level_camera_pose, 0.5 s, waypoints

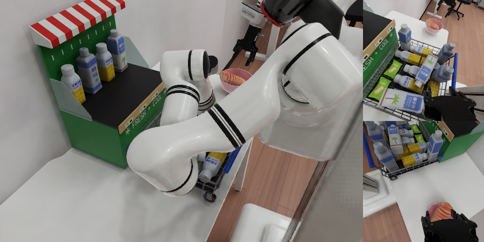R 244 581 1060, -28 96 -8, -66 -13 74, 61. L 94 562 628, 23 87 44, 97 -18 -17, 53. Camera 783, 0 65 76, 100 0 0
R561645515472596492434487574061 L523640407523587544597482483053

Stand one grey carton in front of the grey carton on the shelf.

R547643495476597497406477524062 L531646411538570560585500447053
